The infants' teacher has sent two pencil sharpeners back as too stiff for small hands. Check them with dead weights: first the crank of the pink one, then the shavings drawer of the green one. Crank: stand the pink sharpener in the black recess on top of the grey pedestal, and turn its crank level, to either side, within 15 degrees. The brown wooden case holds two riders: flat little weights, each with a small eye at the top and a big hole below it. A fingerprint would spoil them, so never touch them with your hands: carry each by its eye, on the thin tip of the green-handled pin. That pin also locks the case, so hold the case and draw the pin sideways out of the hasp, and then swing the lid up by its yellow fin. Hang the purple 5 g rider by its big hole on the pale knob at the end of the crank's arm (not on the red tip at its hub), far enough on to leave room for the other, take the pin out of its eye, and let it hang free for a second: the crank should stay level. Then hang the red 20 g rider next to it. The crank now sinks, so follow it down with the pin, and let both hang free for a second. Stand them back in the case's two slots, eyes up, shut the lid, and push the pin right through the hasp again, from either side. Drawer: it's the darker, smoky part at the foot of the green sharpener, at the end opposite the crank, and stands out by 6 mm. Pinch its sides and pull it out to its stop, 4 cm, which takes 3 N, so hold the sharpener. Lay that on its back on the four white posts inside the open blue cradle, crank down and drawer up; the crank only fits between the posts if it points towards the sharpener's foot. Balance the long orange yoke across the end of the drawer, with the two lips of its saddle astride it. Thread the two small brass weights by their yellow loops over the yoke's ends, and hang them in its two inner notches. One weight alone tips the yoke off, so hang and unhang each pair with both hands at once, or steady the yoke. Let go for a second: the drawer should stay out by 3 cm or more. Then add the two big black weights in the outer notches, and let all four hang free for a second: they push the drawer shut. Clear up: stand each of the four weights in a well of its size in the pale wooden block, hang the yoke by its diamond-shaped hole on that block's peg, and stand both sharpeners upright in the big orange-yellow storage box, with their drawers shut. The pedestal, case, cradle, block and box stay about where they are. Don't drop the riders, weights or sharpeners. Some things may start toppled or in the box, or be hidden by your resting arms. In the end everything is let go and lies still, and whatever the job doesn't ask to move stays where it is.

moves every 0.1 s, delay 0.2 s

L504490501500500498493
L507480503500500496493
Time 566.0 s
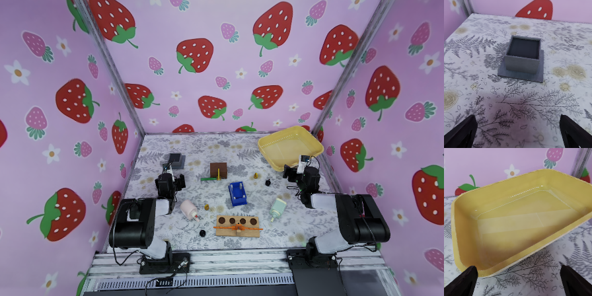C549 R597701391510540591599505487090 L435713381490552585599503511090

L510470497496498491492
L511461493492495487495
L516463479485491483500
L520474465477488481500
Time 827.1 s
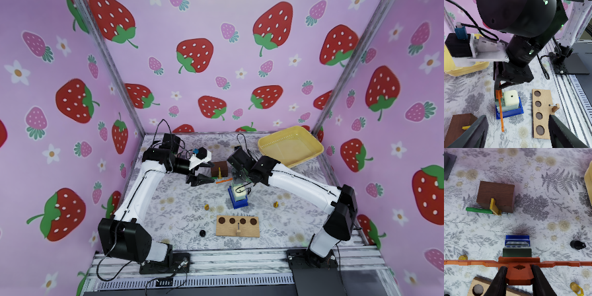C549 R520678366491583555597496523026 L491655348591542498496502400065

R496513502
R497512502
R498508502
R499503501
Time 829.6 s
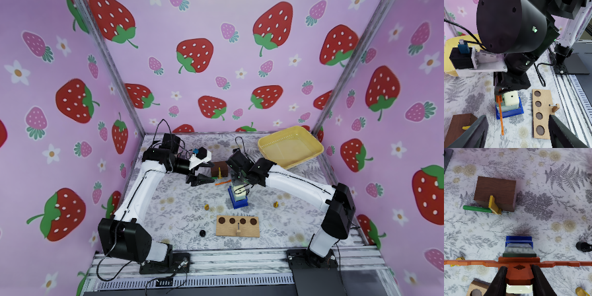C549 R519684367491584553597496523028 L491654348591542498496502400065

hold
R502499500
R502499500
hold
hold
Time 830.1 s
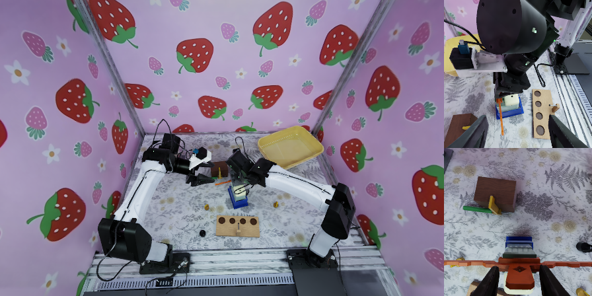C549 R519684367491584554597496523043 L491654348591542498496502400065

hold
hold
hold
R496486496501498502500 L500507497498497501493
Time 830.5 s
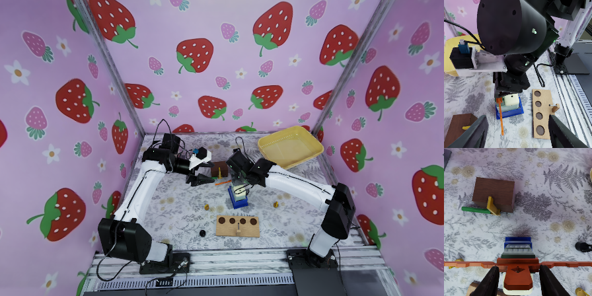C549 R520684367492584554597495522043 L491654349591542498496502400065

R492474492503497504500 L499514494497495502493
R500473485502495503500 L498521488496488503486
R508473479500494502500 L498522483496482503488
R528476480501491502500 L496523485497474504493
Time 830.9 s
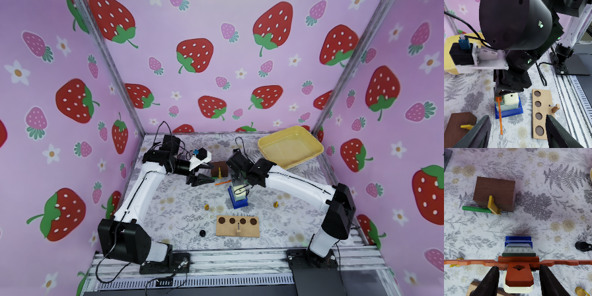C549 R519683366491583554597496523043 L491657348591542499499499400056

R542483481502487502500 L494523491498468504500
R555497478503479502500 L493528500498463504500
R559502481506473505500 L491531507497460504500
R557511479508465506500 L491532512497458503500
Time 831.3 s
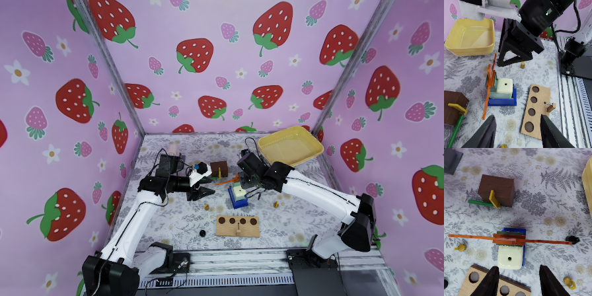C549 R529676360485582556596498529043 L490666338587546516520495402047

R551516479509459507500 L489531515498455503500
R543525480511455507500 L487531517499454503500
R536532479512452507500 L484530519499452502500
R525547478510449509500 L481535521499450504500
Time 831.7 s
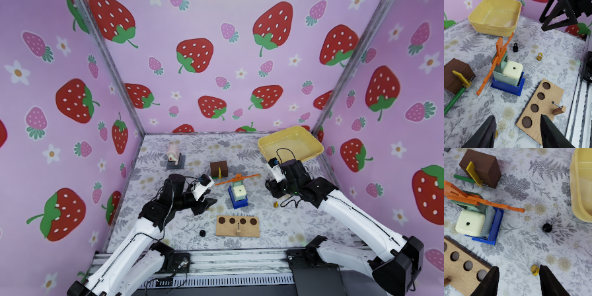C549 R556682354472579555589500546043 L490678334575554538549493413047

R517556478508447512500 L480540521499449506500
R505554482511449513500 L477538519501449506500
R499548487515453514500 L475534518503448506500
R493526493520462512500 L477523517506449502500
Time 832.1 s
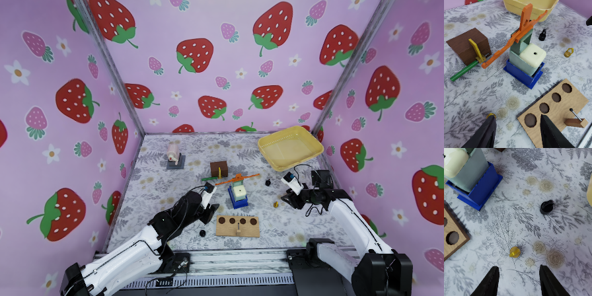C549 R572703349452578540569505572043 L490691334553563557576495436047

R491509500522471510500 L481513517509450499500
R490496502519481508500 L482510516510451498500
R490493500512488508500 L484510514510452498500
R491492498506493508500 L483516510509454499500
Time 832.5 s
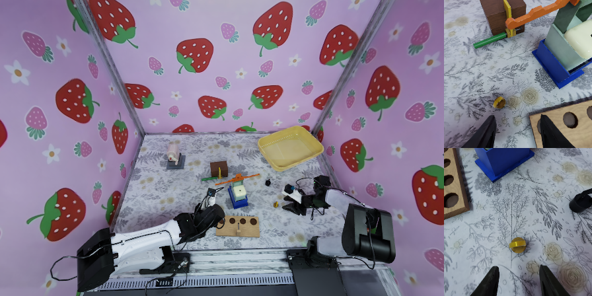C549 R573715347437572528542501591043 L488704335519570569596503471047

R491493497503495508500 L480521506508455501500
R492494497501497508500 L477520505508458502500
R492494497500498508500 L475517505507461502500
R493495497499499507500 L478504504508470500500
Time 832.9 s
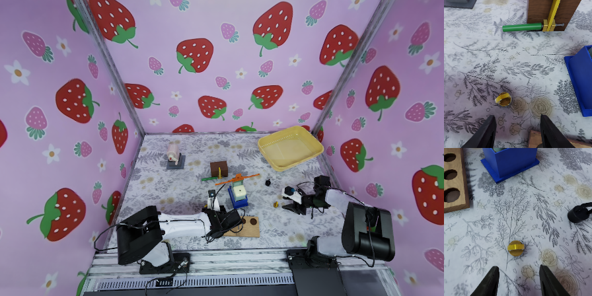C549 R572715347434570529535494593043 L488714338486570570599506513047

R495495497499499505500 L481493503509478499500
R496497497499499504500 L484488502508487500500
R498498498 L486489502507493503500
L485492502505497506500
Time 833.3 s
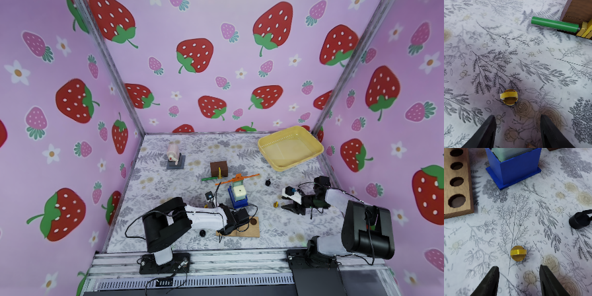C549 R571714347430566529534495594043 L487718339470570565591501541047

L487493502505499507500
L488493502504499507500
L488493502504500507500
L490493503504500506500
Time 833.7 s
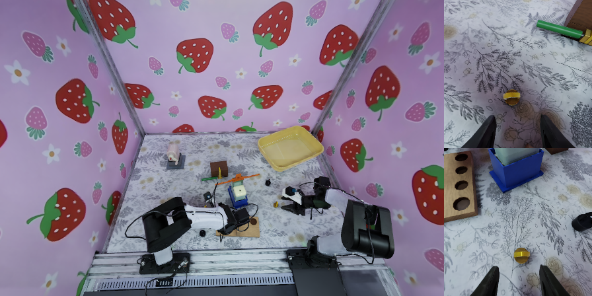C549 R570713346429565527533497594043 L487717339468570564589499545047

L492495503504500505500
L495497502503500503500
L497499501
L498500500
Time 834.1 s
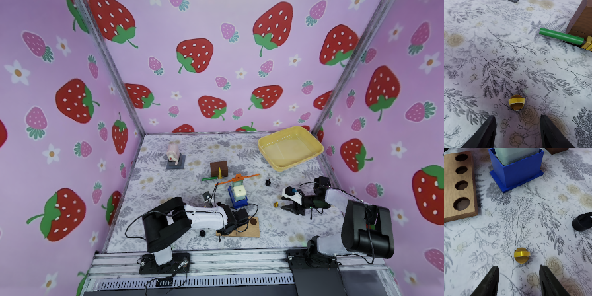C549 R570713346429565527533497594043 L484716339465566566589501546047

L498502499
L499502499
L499502499
L499502499
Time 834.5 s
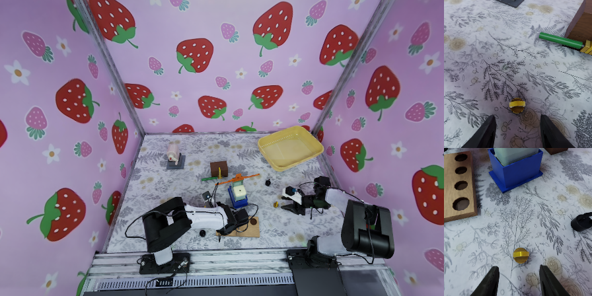C549 R570713346429565528534496594043 L484715340464565567589502546047

L499502499
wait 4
R496503500500499499500 L498505500499500500500
R492506499500497499500 L494510500499499501500
R489512501500496499500 L491516504499498501500
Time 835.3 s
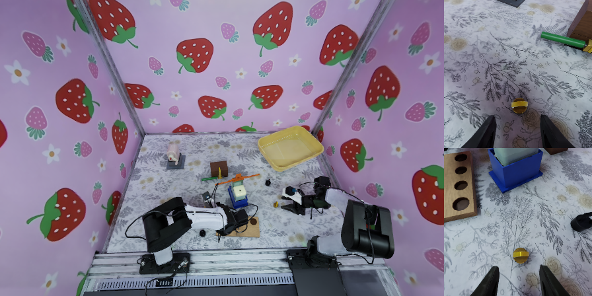C549 R570713346429565528534496594043 L483715339464565567589502546047

R486519502499496499500 L491519508499497501500
R486521503 L497518513500498499500
R486521504500499499500 L504514516501499497500
R491515505 L507509513501500496500
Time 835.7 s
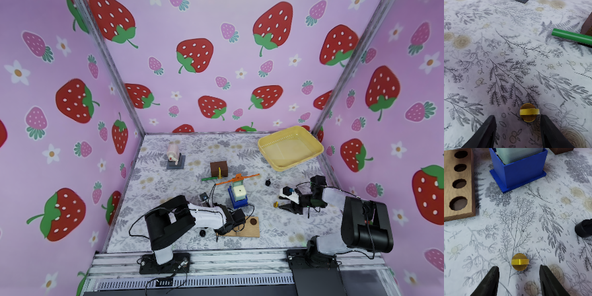C549 R568716347428565525530496595043 L479720341460564565587505549047

R495511505501502500500 L506506510
R498507503 L505503506
R497505499 L504502503
R497505497499501500493 L503502501499502500493
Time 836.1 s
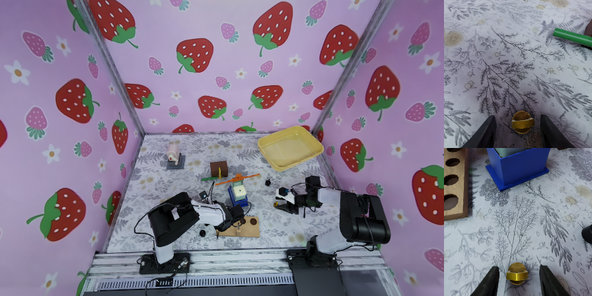C549 R565720349428565526529495595043 L480723344460565565586501551047

R497504495498501500493 L502502500499502501493
R497504494498500500486 L501501500499501501486
R497503495499500500486 L501501500499501501486
R498502498500500500486 L501501500499501500486
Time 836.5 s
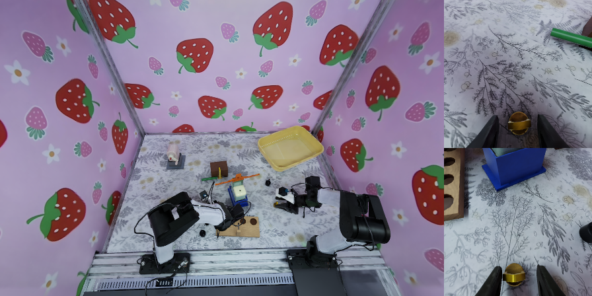C549 R565720350429565527531495595035 L480723345461565565586501550038

R499501499500500500486 L501500500499501500486
R500500500500500500487 L501500500500500500486
R500500500500500500493 L501500500500500500487
R500500500500500500493 L501500500500500499493
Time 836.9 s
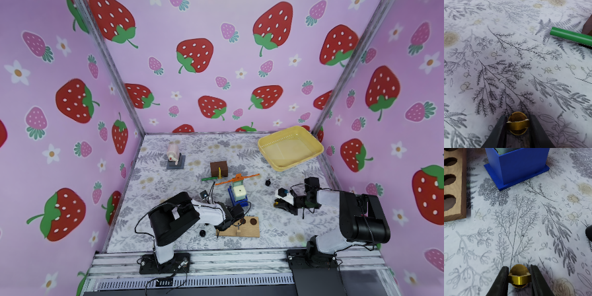C549 R565721349428565526531496595023 L480723345461565565587502549023

R500500500500500500493 L501500500500500499493
L501500500500500499493
hold
hold
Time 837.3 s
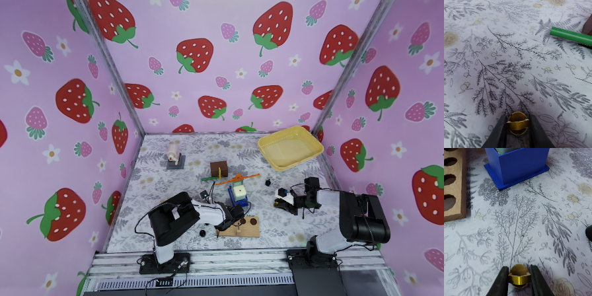C549 R565721349428565526531496595022 L480723345461565565587502549022

hold
R505489508504501499490 L510489501501501496490
R510478516508502499490 L519478501503503493490
R512469514508502499490 L519469498503503493490
R513464512507501500490 L517462495502503494490
R510466508501497500490 L509461491501505498490
R507470505496492501490 L502462488500508501490
